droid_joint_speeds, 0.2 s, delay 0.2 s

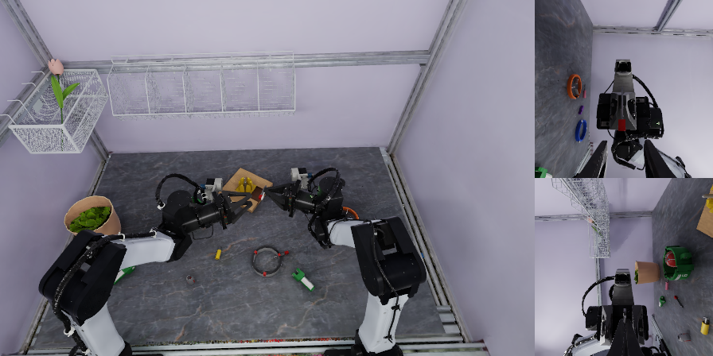R joints 13 106 51 55 -56 92, 411 -69 190, 38 93 -1, -5 1 -100, 1. L joints -28 104 49 53 39 -90, 376 -12 196, 40 -92 -2, 4 0 100, 34. Camera -106 -60 888, 63 -1 -78, -2 -100 -1

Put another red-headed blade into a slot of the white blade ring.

[0.00, -0.01, -0.01, -0.02, 0.03, 0.00, 1.00, -0.08, 0.10, 0.13, -0.01, -0.07, 0.00, 0.64]
